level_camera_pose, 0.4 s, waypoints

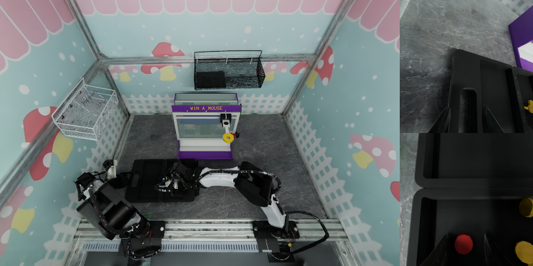R -141 858 301, -58 81 -1, -1 0 100, 39. L -377 811 364, 30 61 74, 89 -46 2, 37. Camera 881, 0 78 62, 100 1 0
R465714325442581499499500600039 L406703341530561574589454502037

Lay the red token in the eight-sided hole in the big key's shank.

R465715325442582499499500600015 L406703341530561573589454502036
